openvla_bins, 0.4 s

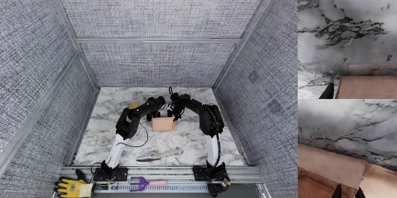R 158 172 960, -36 72 59, 92 19 33, 18. L 30 173 978, -4 59 80, 100 2 3, 40. Camera 881, 0 -64 -77

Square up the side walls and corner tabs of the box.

135 134 124 125 111 142 46 128 128 128 128 128 128 110
